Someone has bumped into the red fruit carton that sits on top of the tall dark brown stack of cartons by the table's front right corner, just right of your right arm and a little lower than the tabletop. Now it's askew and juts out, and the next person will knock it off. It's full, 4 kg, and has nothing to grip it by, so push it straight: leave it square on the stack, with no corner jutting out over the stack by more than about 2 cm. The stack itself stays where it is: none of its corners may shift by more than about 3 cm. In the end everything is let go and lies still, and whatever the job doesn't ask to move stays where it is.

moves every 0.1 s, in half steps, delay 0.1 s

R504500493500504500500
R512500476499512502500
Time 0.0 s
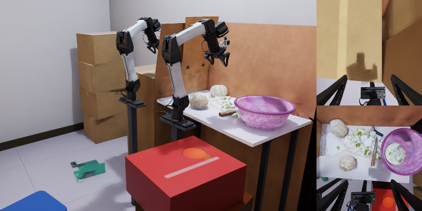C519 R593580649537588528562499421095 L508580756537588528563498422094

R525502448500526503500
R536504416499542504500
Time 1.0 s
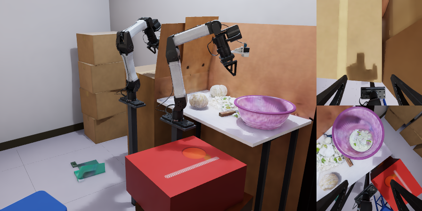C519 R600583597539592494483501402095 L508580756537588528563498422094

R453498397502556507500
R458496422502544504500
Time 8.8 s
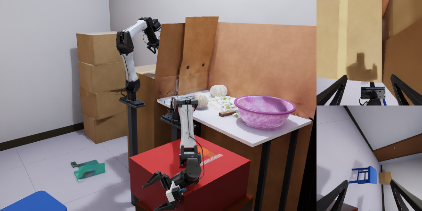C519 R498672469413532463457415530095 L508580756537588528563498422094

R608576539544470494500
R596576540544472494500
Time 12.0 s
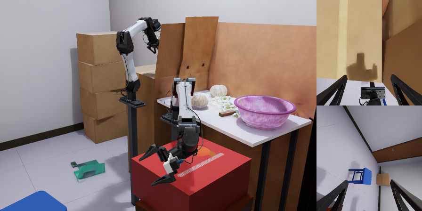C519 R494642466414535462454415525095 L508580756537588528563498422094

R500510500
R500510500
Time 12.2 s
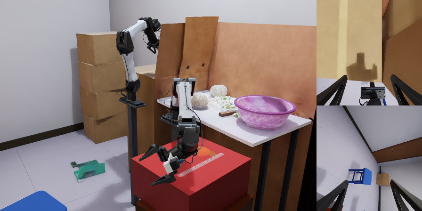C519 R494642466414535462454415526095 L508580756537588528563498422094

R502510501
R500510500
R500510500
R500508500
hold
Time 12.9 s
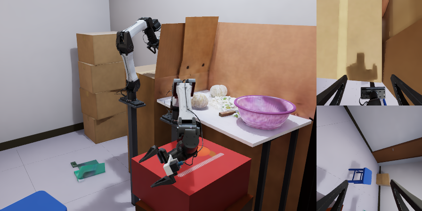C519 R494644466414535463454414525095 L508580756537588528563498422094

R500496500
R499496502498502499500
R496500507498504496500
R489504520498508496500
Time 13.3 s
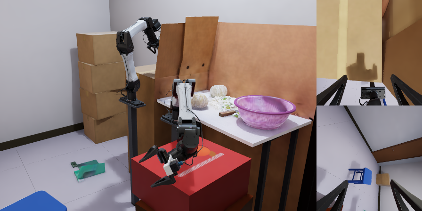C519 R494644466414535463454415525095 L508580756537588528563498422094

R483510533498512493500
R475516549498516490500
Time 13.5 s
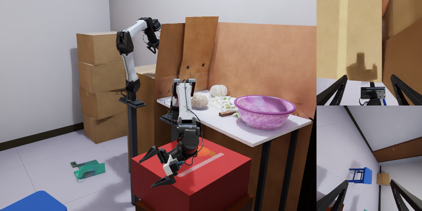C519 R494644467414536464453415526095 L508580756537588528563498422094

R464522569497522487500
R458516585497526485500
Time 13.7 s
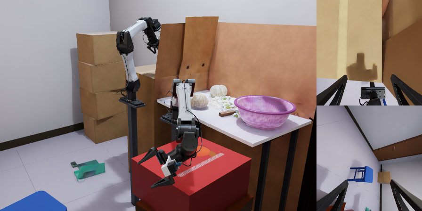C519 R492650471414539468452416527095 L508580756537588528563498422094

R456500594491530485500
R457484602486534483500
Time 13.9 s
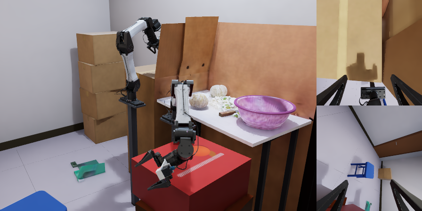C519 R489655478413542475452417528095 L508580756537588528563498422094

R459478609481538485500
R462480622481542485500
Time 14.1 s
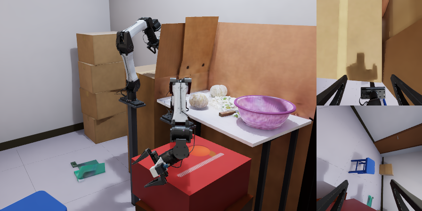C519 R485655486413545481451420534095 L508580756537588528563498422094

R463488636483544486500
R468492649486548489500
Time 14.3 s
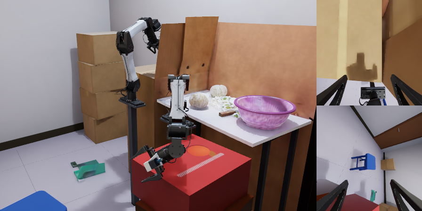C519 R482656496413547489453422542095 L508580756537588528563498422094

R471490658486550491500
R476484664485552493500
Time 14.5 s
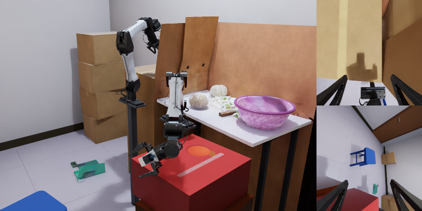C519 R480657507413550499456424548095 L508580756537588528563498422094

R481478671485554496500
R487472673487554500500
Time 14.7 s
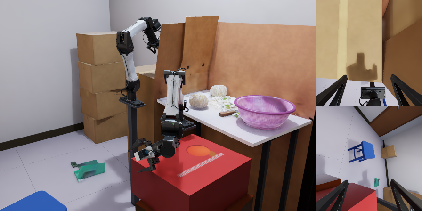C519 R478658520414551509462426555095 L508580756537588528563498422094

R493468675487554503500
R499466678491554505500
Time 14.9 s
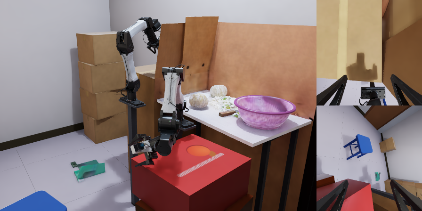C519 R477657532416551518470428562095 L508580756537588528563498422094

R504462677494552508500
R509458671494552511500
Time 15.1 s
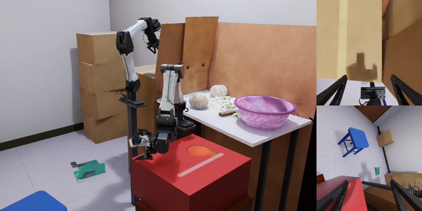C519 R476656544418550528479428567095 L508580756537588528563498422094

R515456668495548512500
R518452660497546513500
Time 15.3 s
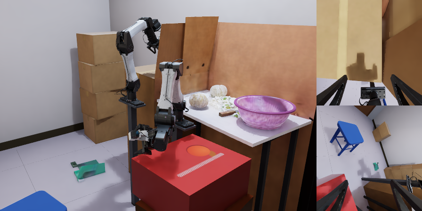C519 R477655556421549537489429570095 L508580756537588528563498422094

R522450653500542516500
R523448638502540517500
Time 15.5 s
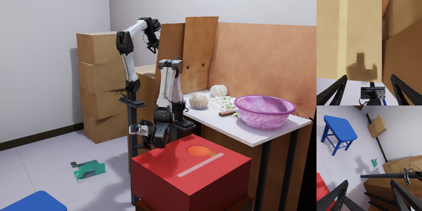C519 R478653567424547545499430572095 L508580756537588528563498422094

R525448630503534515500
R523448617504530514500
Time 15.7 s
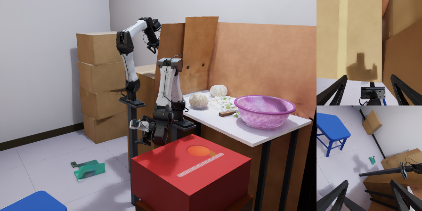C519 R479651575426544551508431572095 L508580756537588528563498422094

R523450604505526512500
R521454587507522511500
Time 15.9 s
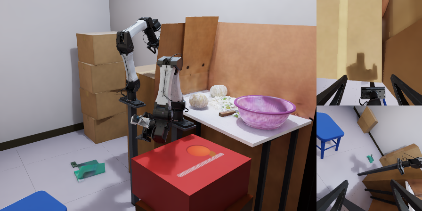C519 R481649582428542555515432572095 L508580756537588528563498422094

R518460572509518508500
R515464557510514503500
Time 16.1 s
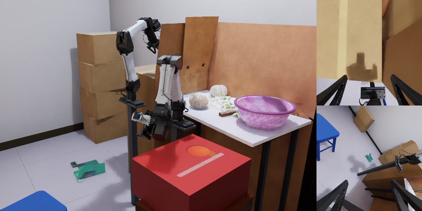C519 R482648586429540558520433571095 L508580756537588528563498422094

R513468544510510500500
R512470536510506500500
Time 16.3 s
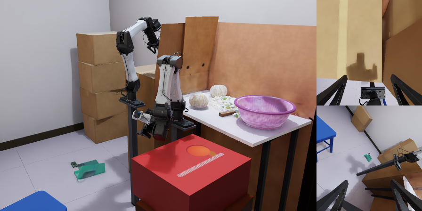C519 R482647587430539559523434571095 L508580756537588528563498422094

R510472535511504499500
R510472532513504497500
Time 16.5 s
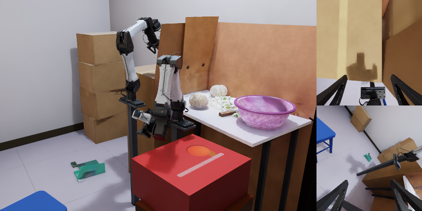C519 R482647588430539560524434571095 L508580756537588528563498422094

R509472530513502497500
R508472528511502496500
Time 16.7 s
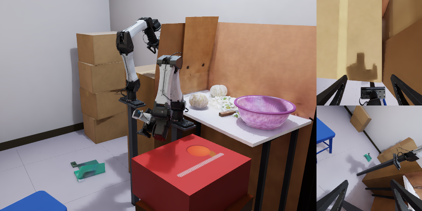C519 R482647588430539560524434571095 L508580756537588528563498422094

R508476525511502496500
R506482518511502496500
